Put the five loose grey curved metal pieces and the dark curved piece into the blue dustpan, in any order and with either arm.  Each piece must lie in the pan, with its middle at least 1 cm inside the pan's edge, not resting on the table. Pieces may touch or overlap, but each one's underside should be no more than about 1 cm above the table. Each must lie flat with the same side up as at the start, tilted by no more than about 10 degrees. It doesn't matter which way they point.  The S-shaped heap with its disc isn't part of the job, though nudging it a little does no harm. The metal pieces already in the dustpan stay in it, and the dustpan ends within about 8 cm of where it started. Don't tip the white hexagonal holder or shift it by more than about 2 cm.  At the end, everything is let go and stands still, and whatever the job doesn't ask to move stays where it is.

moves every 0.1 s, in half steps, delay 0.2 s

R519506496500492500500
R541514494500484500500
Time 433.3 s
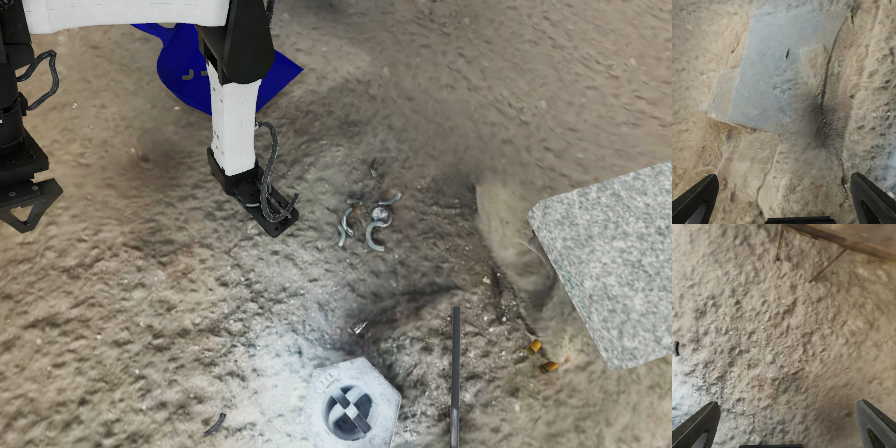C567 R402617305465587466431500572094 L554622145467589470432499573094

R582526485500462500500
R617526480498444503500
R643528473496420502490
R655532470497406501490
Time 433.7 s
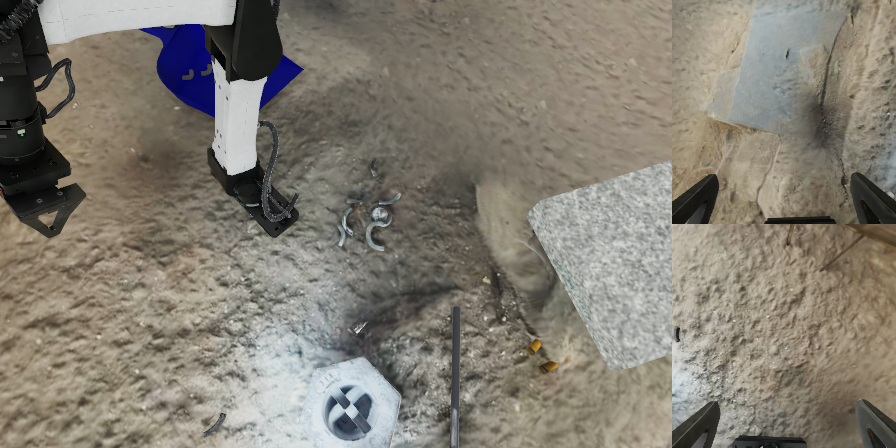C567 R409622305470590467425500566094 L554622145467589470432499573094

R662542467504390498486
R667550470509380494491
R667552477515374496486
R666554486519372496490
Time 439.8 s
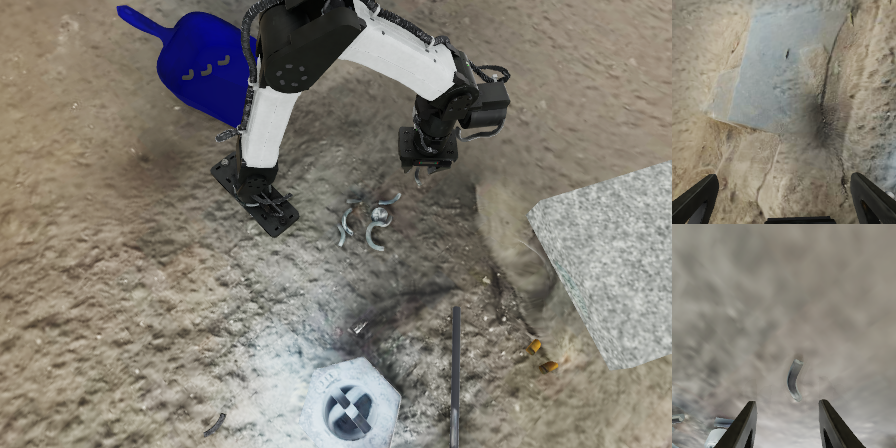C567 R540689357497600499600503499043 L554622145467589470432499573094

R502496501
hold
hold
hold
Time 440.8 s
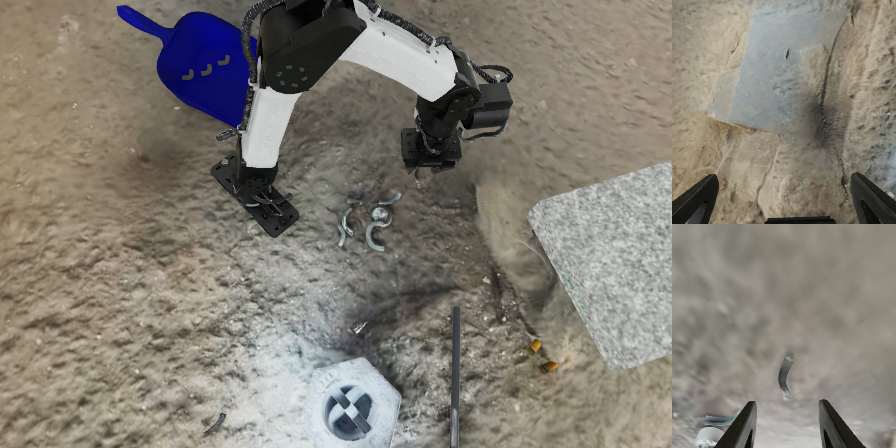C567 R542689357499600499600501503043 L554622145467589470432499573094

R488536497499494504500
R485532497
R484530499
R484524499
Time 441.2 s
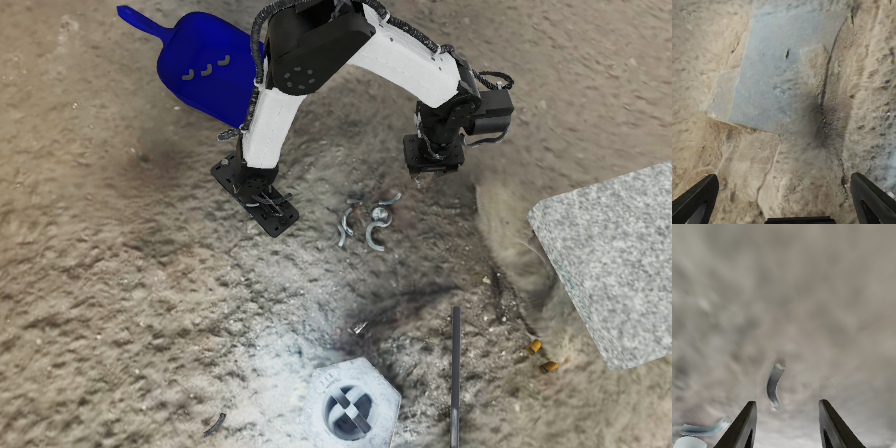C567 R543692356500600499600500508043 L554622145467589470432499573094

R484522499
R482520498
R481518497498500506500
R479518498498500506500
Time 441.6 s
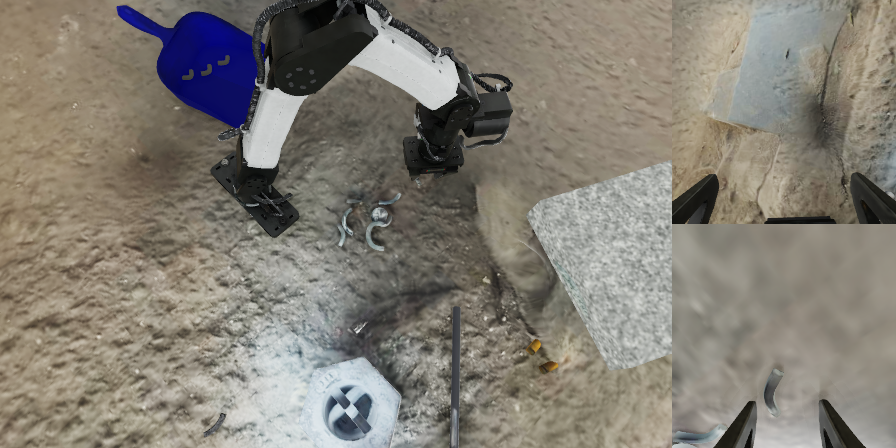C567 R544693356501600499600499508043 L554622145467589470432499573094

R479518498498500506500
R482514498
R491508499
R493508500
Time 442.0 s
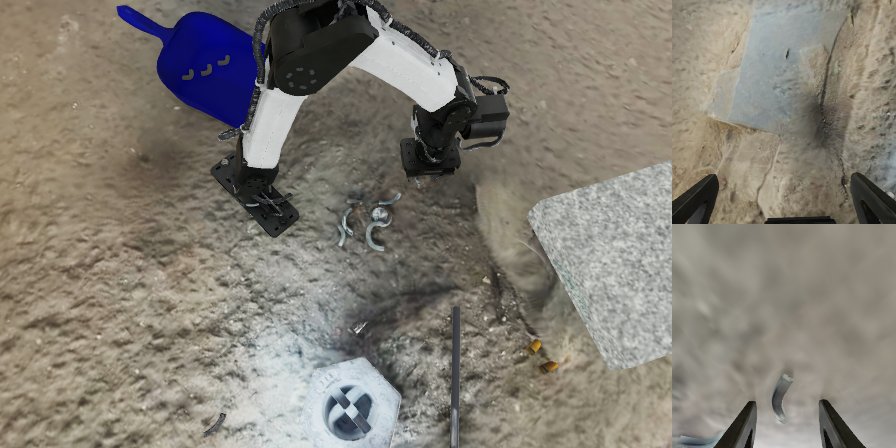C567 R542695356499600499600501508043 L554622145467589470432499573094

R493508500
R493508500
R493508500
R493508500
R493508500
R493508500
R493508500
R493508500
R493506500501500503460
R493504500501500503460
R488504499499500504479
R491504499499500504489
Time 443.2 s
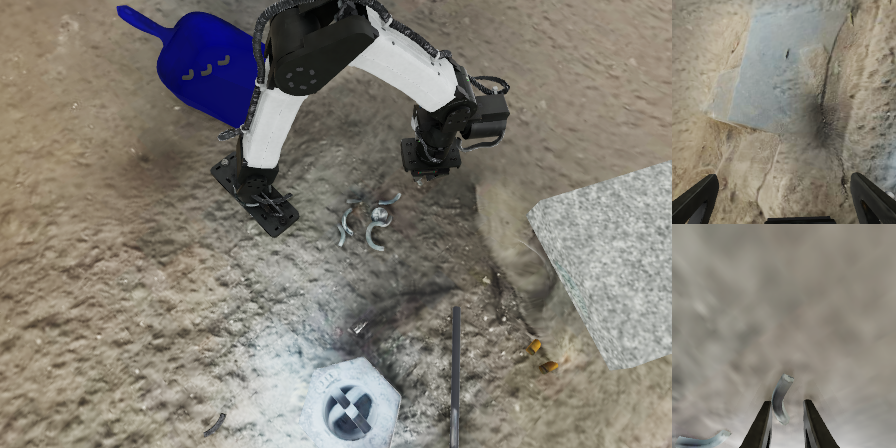C567 R543695356500600499600500508017 L554622145467589470432499573094

R491504499499500504489
R491504499499500504489
R491504499
R491504499
R491504499
R491504499
R491504499
R491504499
R491504499
R491502499
R491504499
R491480499
R491458499
R465432477499510504490
R449406454500522500490
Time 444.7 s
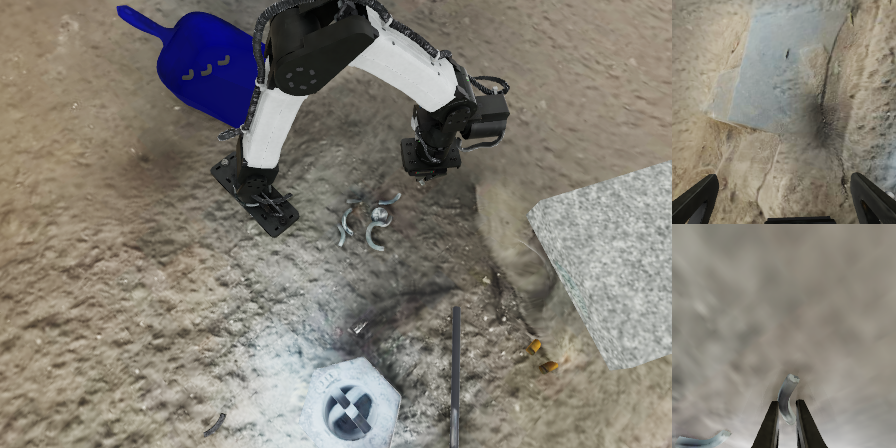C567 R542695356499600499600501508012 L554622145467589470432499573094

R424410420500542493490
R395428398499556490490
R375456389499570494490
R376472390499578494490
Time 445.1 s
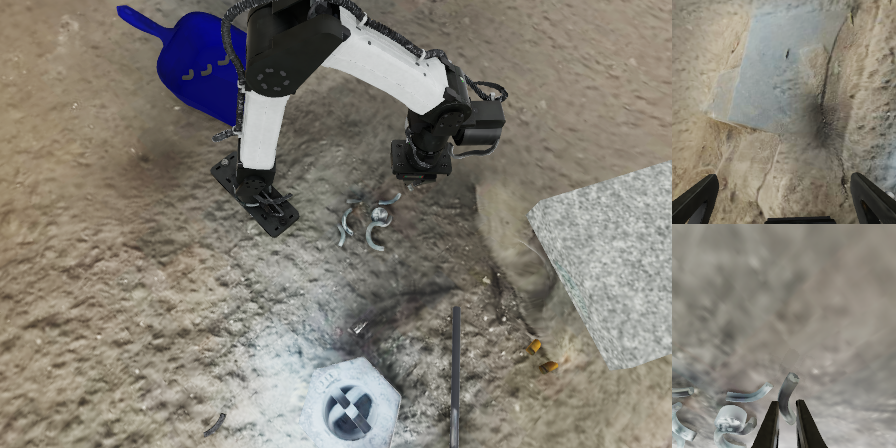C567 R533687347496600499600504496012 L554622145467589470432499573094

R385474391498584492490
R388472391497588491490
R387472392496594492490
R387474392496596492490
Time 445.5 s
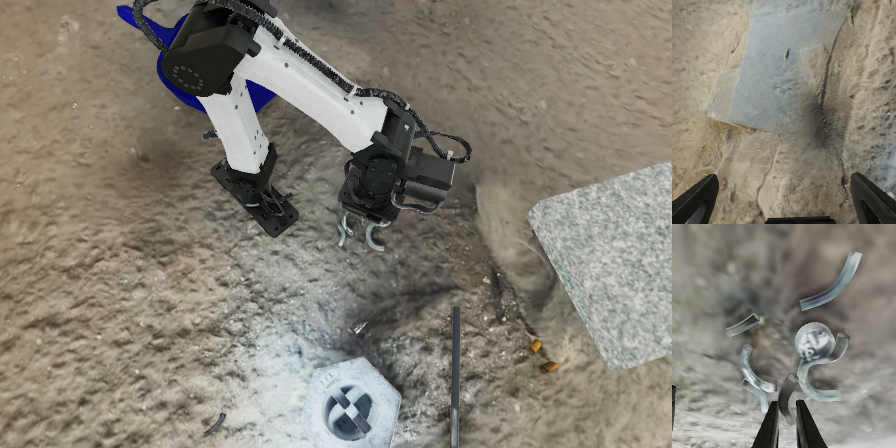C567 R511685328494600501589506455012 L554622145467589470432499573094

R381476398494600494490
R376476402493602496490
R366476420493606496490
R360474432492608497490
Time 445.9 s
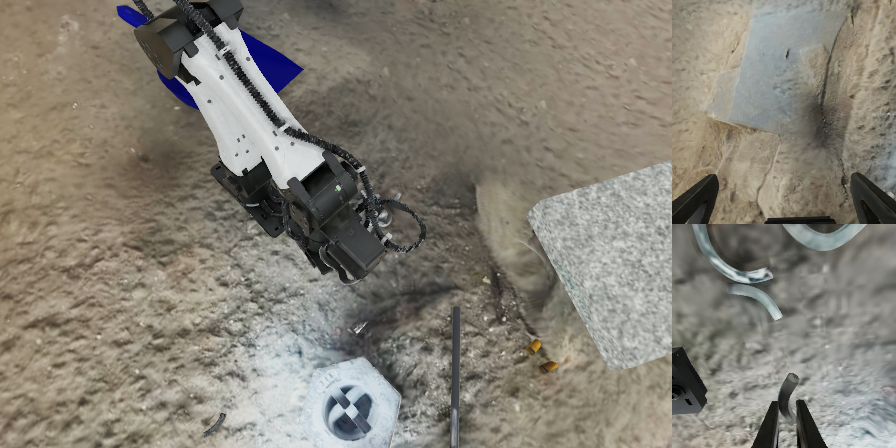C567 R490683309496600503551505414012 L554622145467589470432499573094

R352472456491612499490
R348470472491614499490
R346468495490616501490
R345466511488618504490
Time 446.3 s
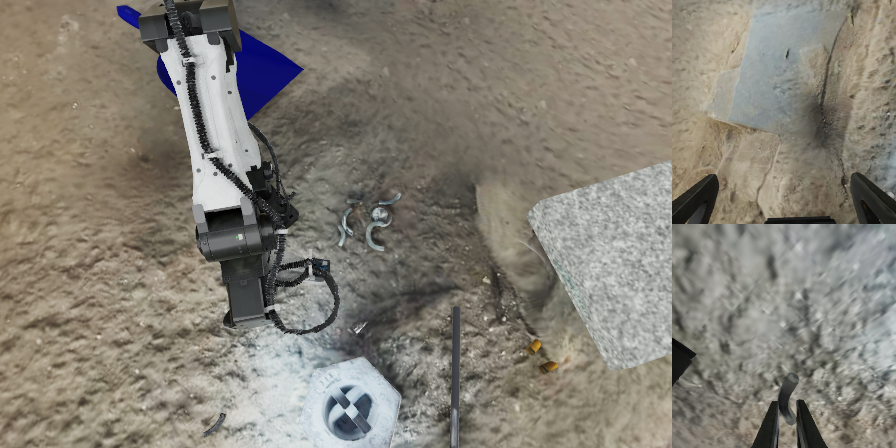C567 R464683299498600507491507401012 L554622145467589470432499573094

R351464532487620505490
R354462549487622508490
R364460570489622509490
R371460587489622512490
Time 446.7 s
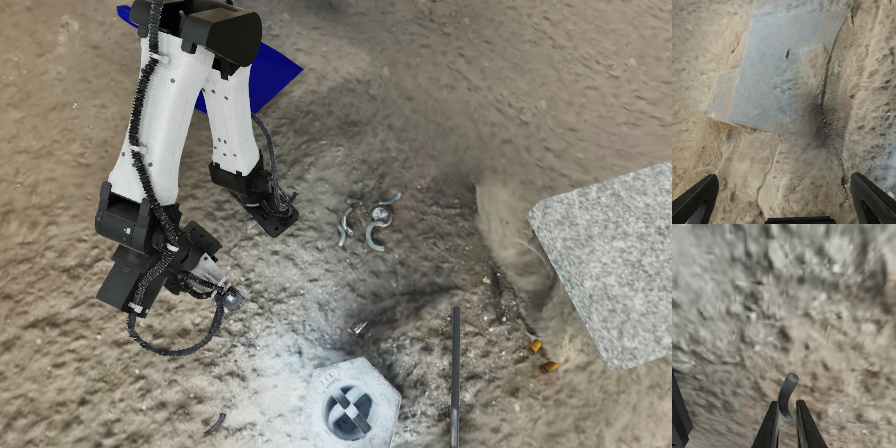C567 R439682305503600508431508428012 L554622145467589470432499573094

R390462607491622513490
R404462621493622514490
R427462634495620514490
R440462643497618515490
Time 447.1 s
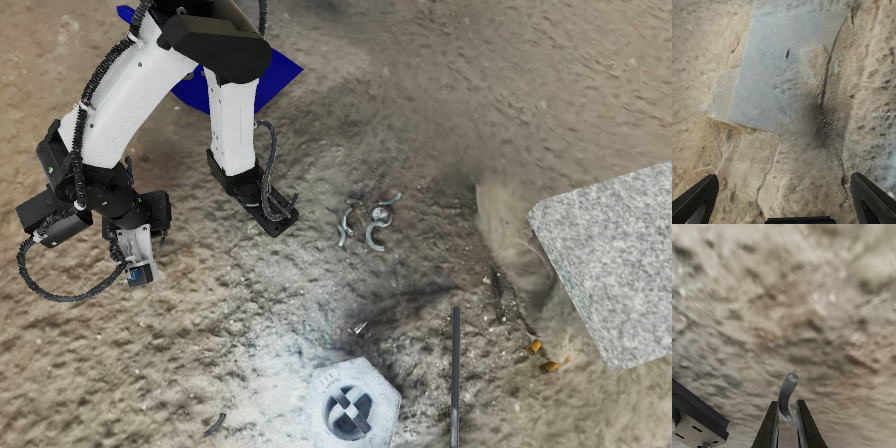C567 R420681323507600505401508490012 L554622145467589470432499573094

R467462649499616516490
R485464654502614516490
R513466653503610514490
R529466650505606513490
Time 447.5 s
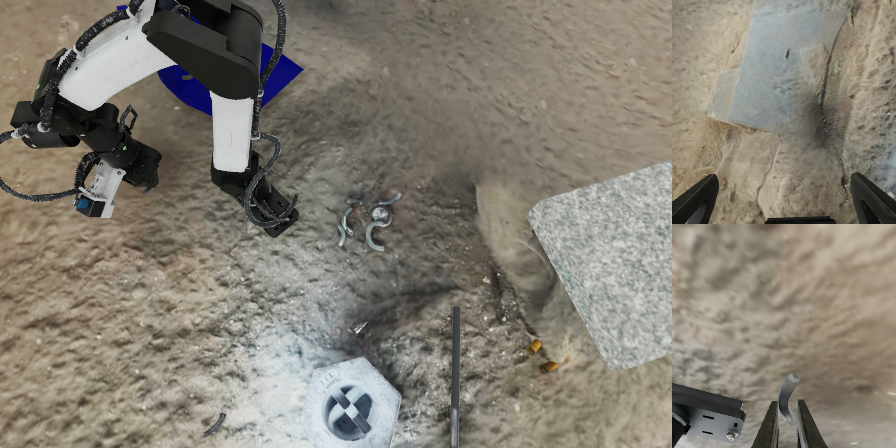C567 R414680349509600500416507554012 L554622145467589470432499573094

R549466646507602514490
R560468644508598513490
R566470646509592511490
R566472648510588509490
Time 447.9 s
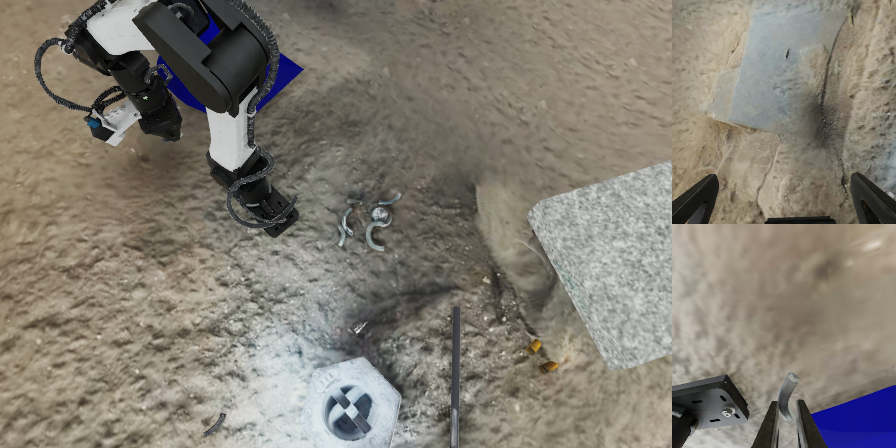C567 R422679373507600496463507593012 L554622145467589470432499573094

R567476651510580507490
R566478656513576506490
R567480661516570506490
R569484667517566504490
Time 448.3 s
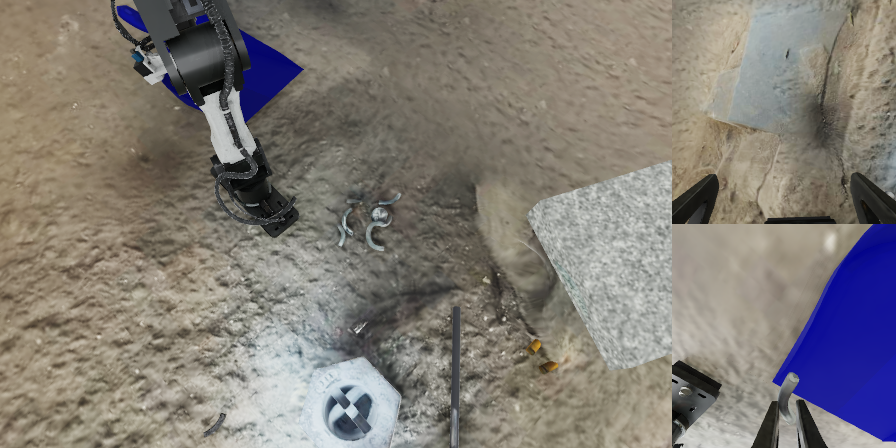C567 R437679395505600492513508599012 L554622145467589470432499573094

R555516643519552503490
R541548619519538503490
R518558577518522502490
R501552559521512502490
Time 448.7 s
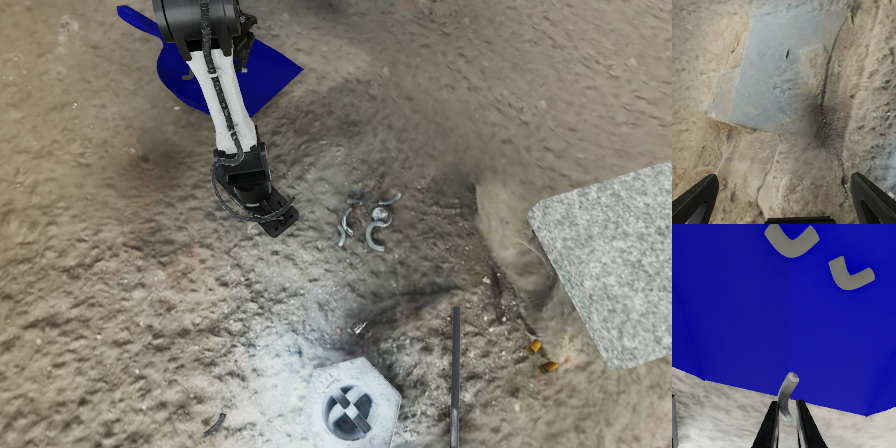C567 R449682415502599490545508589012 L554622145467589470432499573094

R493532546522508503490
R494522537521506502490
R494508537518506502490
R495498535516506501490
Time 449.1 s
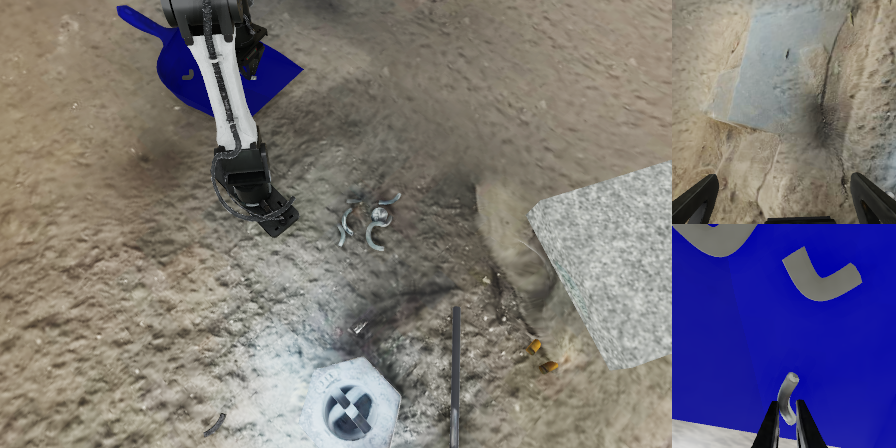C567 R451692419502600490549508587012 L554622145467589470432499573094

R496492531516506501490
R495490528513504502490
R497490527513504502490
R497490527513504502490
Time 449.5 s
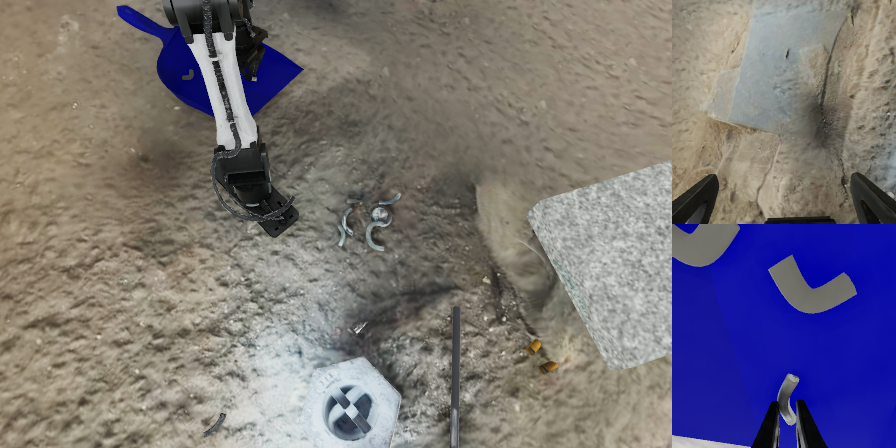C567 R451694420502600492550506587012 L554622145467589470432499573094

R495490525513504502490
R496490524513504502490
R497490519512502501490
R497490519512500501490
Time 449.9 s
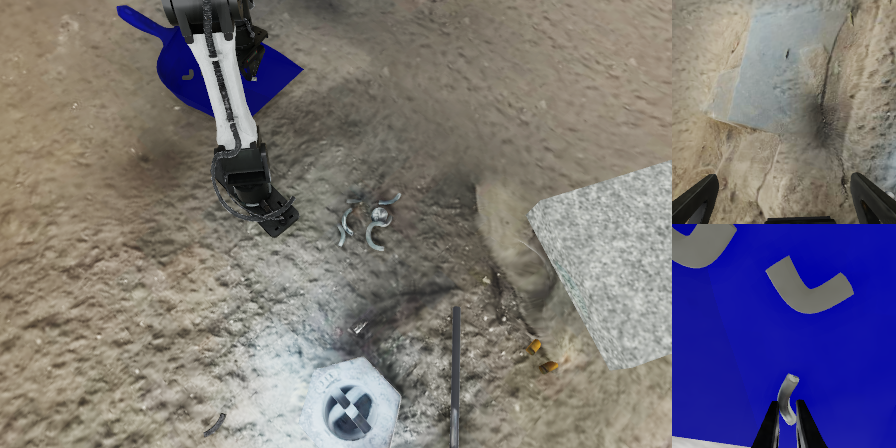C567 R451694420501600492551506586012 L554622145467589470432499573094

R497490515509500501490
R501490503
R500490493
R499492490
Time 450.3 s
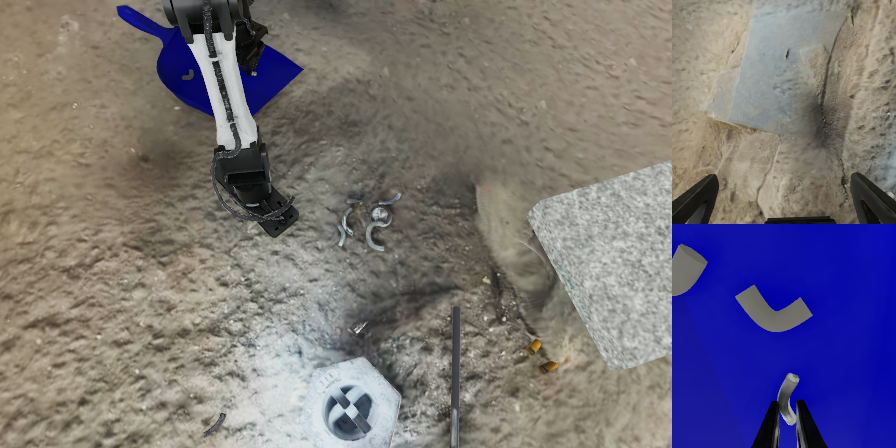C567 R450694424501600499552501586012 L554622145467589470432499573094

R501496488
R501498488
R502500487494500498490
R501500488494500498490
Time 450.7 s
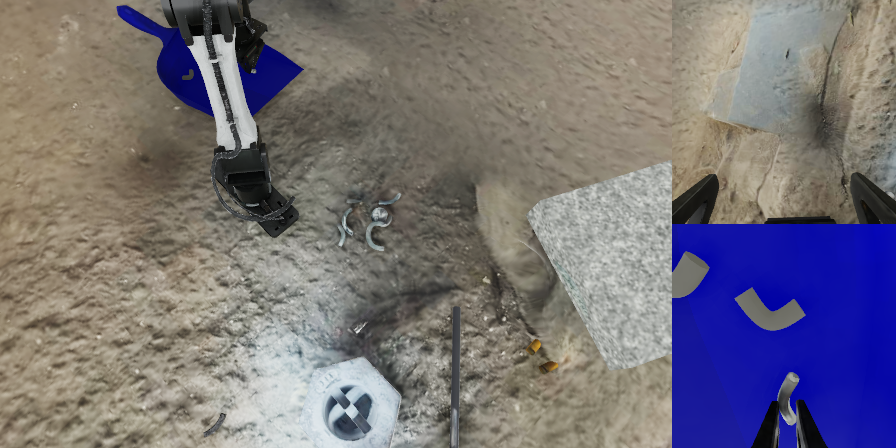C567 R450693425500600500552500586012 L554622145467589470432499573094

R502500489
R502500494
hold
hold
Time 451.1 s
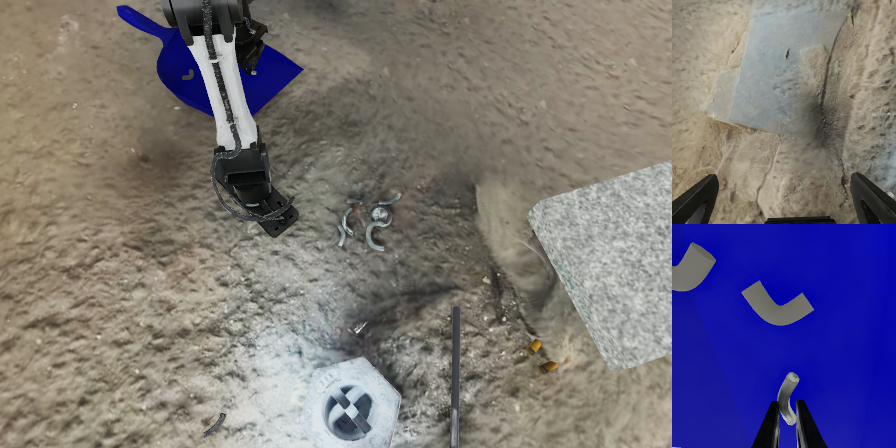C567 R450693423501600498552501586012 L554622145467589470432499573094

hold
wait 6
R501498503500500500514
R501498503500500500512
R501476503502500501510
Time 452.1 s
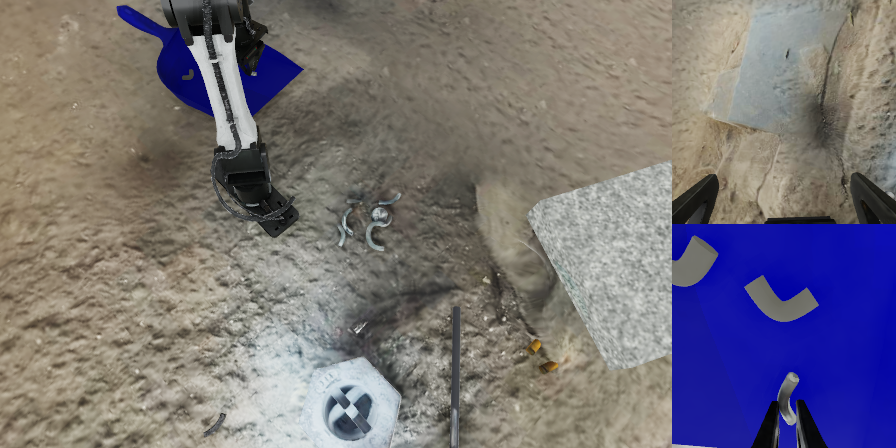C567 R451693423501600497552502585013 L554622145467589470432499573094

R501456503
R486420481502492501500
R475392459502486501500
R449412410499472502500
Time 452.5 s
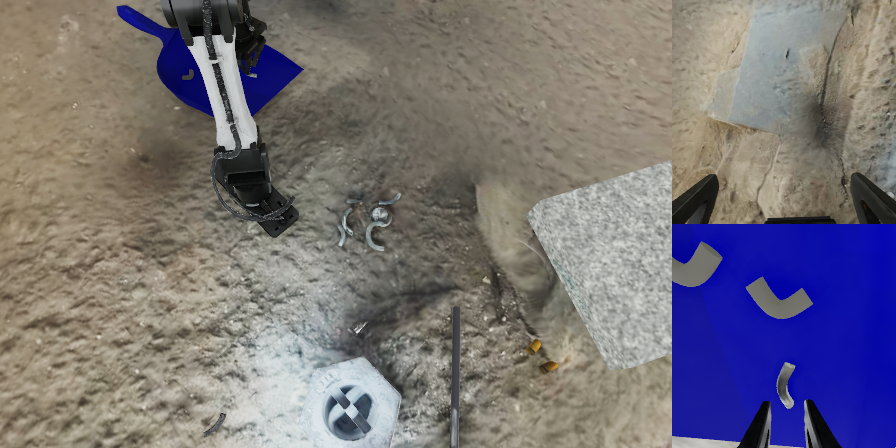C567 R451690423501600498552501585024 L554622145467589470431499573094

R425448372496456499500
R413488340489444498500
R416512328486438495500
R422514337489434495500
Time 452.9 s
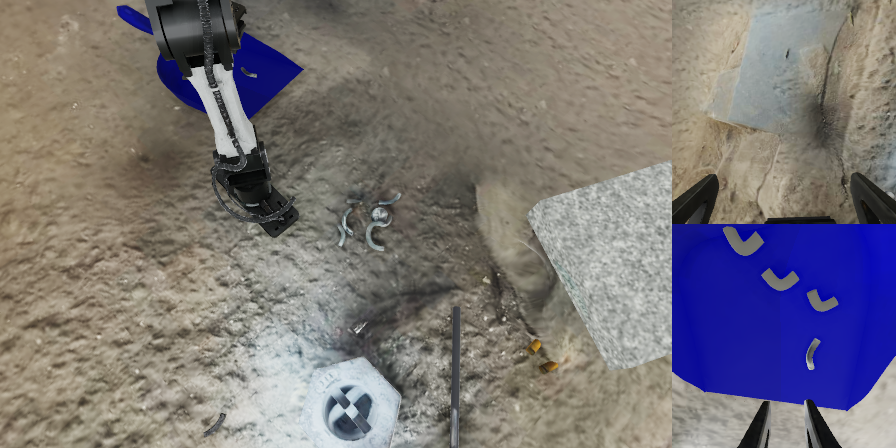C567 R442675413500600504539497592024 L554622145467589470431499573094

R422510347494432498500
R423510349495428497505
R426512349495428497505
R434514344496424495505
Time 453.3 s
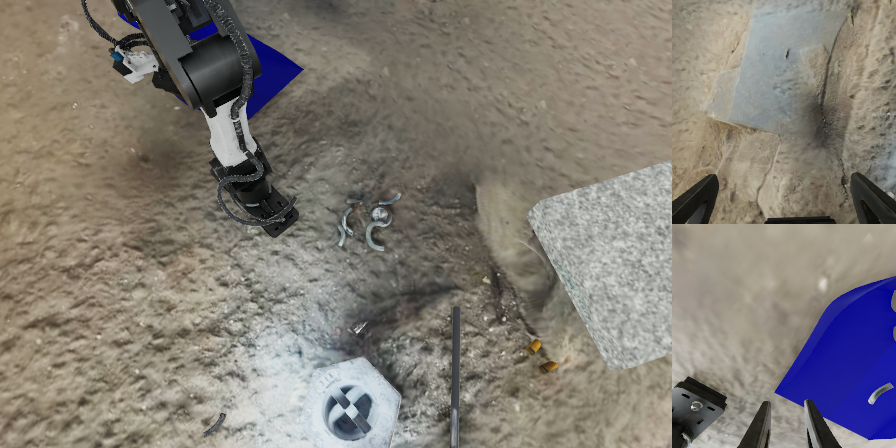C567 R426675388500600501499499600024 L554622145467589470431499573094

R444516344496424495500
R465516341496420495500
R482514341499420494500
R507516339499416494505
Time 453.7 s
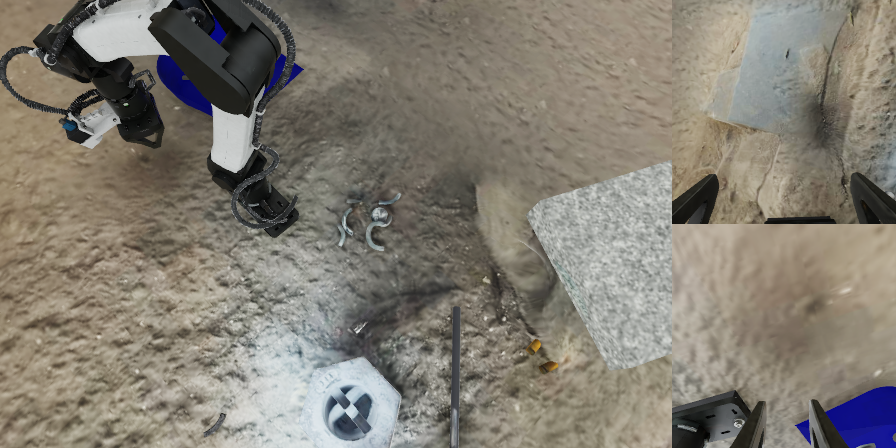C567 R412675362500600501453499588030 L554622145467589470431499573094

R526518339499414494505
R554520348501412496500
R569520354501410496500
R591520368501410496500
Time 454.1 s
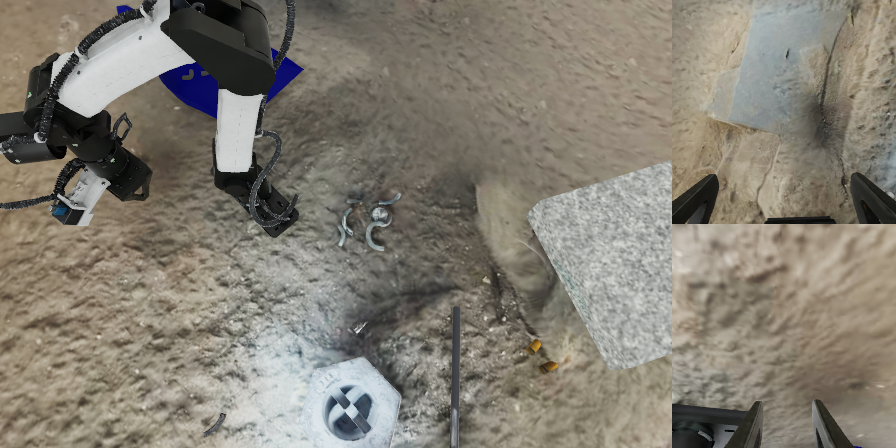C567 R411675334500600501415500553034 L554622145467589470431499573094

R602518378501408498500
R621520396501408498505
R632520408501408498505
R642520432500410500500
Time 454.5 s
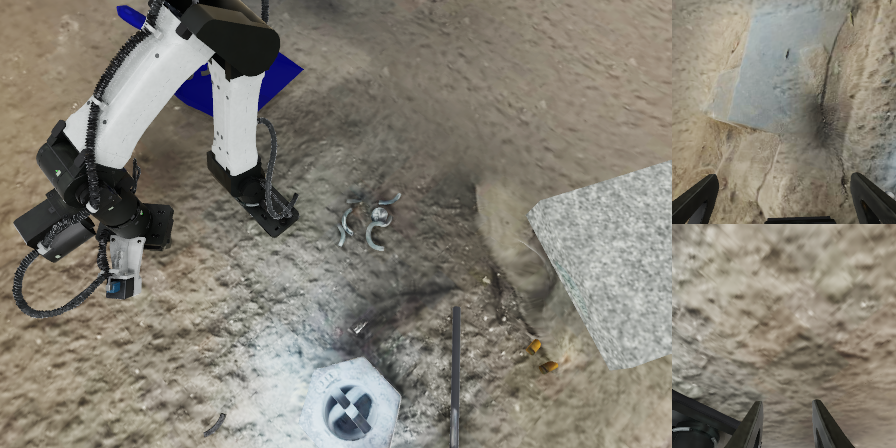C567 R426676311501600502400501500035 L554622145467589470431499573094

R648520445498410499500
R654522471498412499500
R656522487498414499500
R657522514498416499500
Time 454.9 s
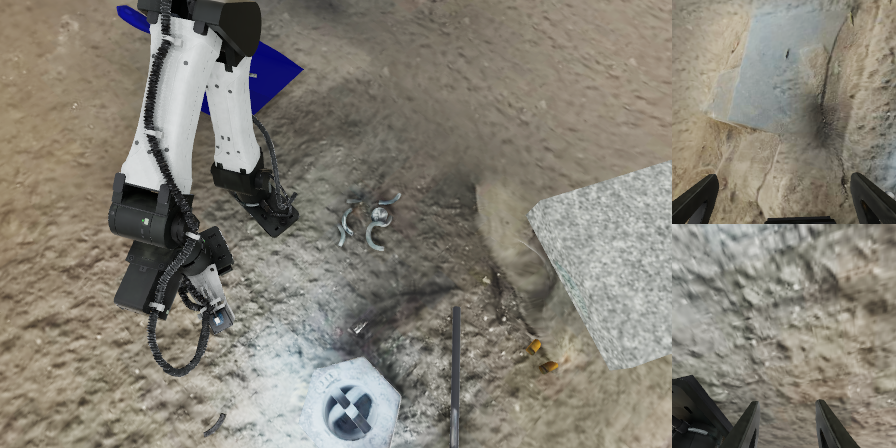C567 R450677299500600503415501447039 L554622145467589470431499573094

R656522530498418499500
R648522556498422499500
R641522573498424499500
R628522593500430500500
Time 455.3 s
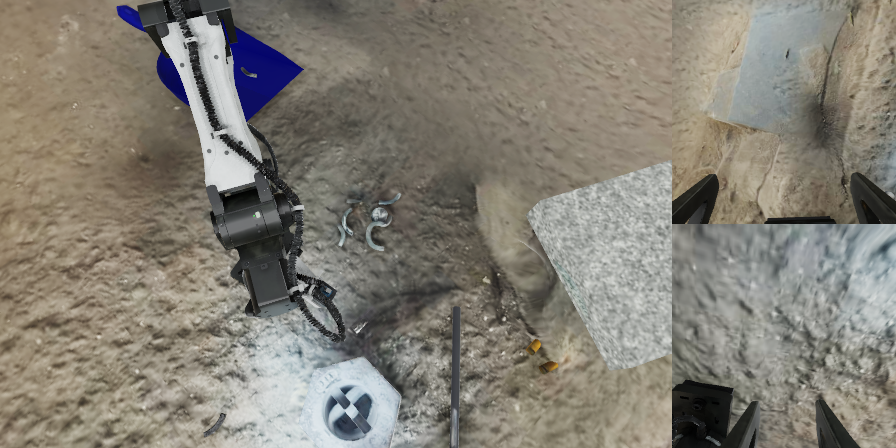C567 R476678302498600502454501411039 L554622145467589470431499573094

R621522603501434498500
R615522609500440500500
R617522610500444500500
R626516607499450497500
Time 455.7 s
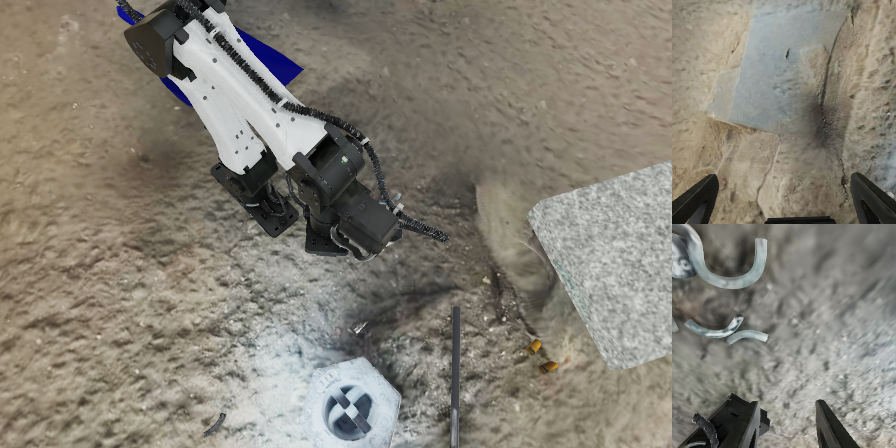C567 R498679318497600501498501400039 L554622145467589470431499573094

R635508600498454492500
R622522587499466490500
R601538575500474493500
R564550545501488496500
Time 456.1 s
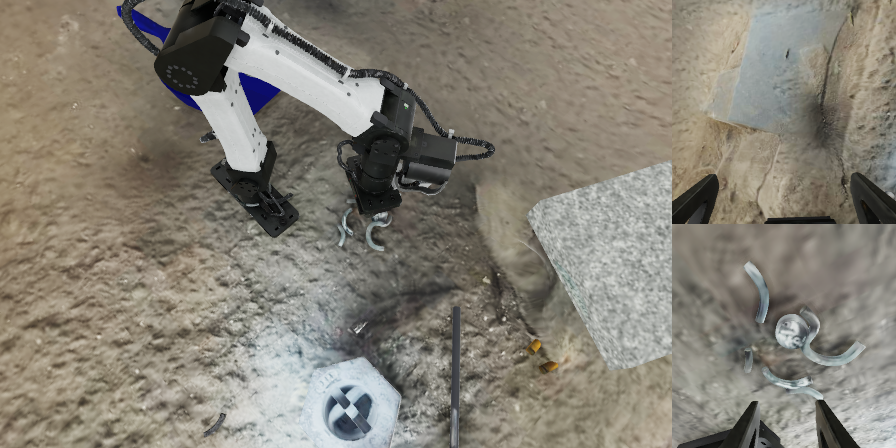C567 R515681336495600500531502405039 L554622145467589470431499573094

R540554522502496494500
R527538506501500491500
R518528505500500493500
R508526506
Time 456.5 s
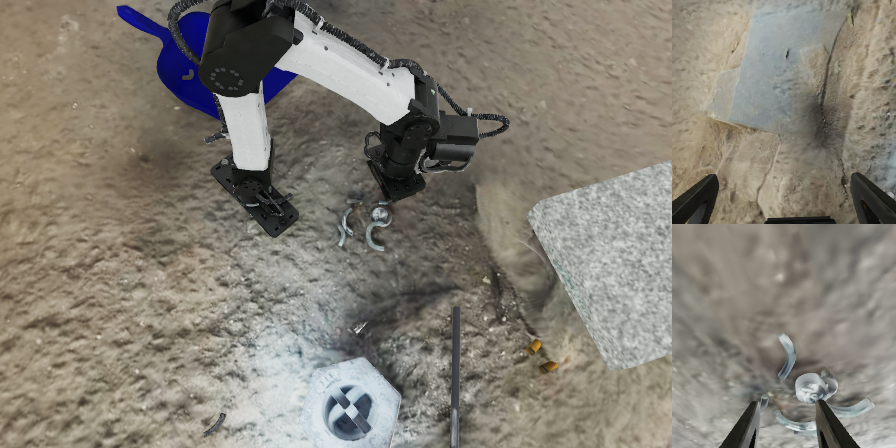C567 R524685343496600500539501408039 L554622145467589470431499573094

R504524505
R499526504
R498526506
R498522506
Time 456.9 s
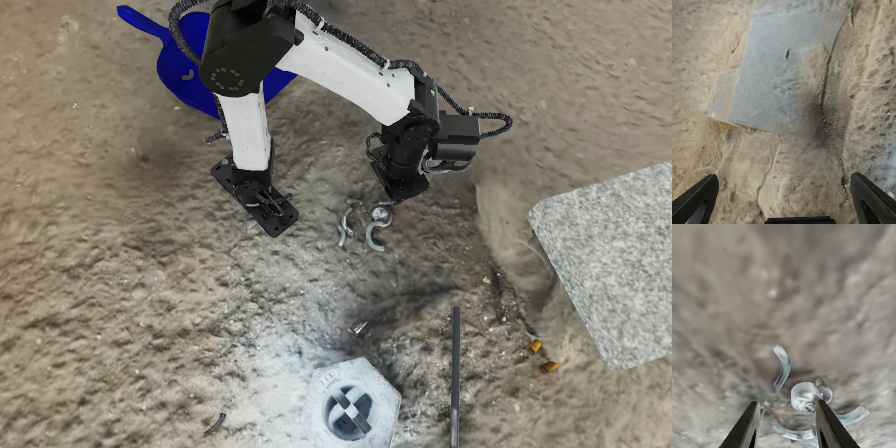C567 R526686343499600499538500408039 L554622145467589470431499573094

R502512504
R503504502
hold
hold
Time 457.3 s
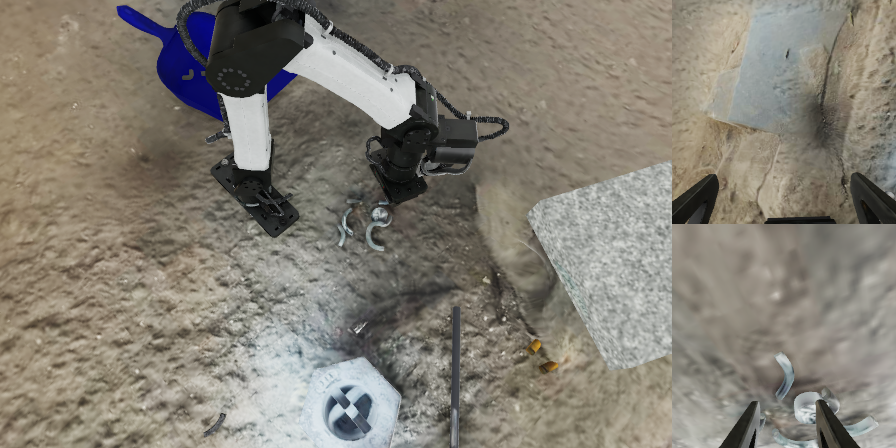C567 R526689343498600499539500408039 L554622145467589470431499573094

hold
hold
R498508503502504501500
R498518506502510501500
R500528507502510501500
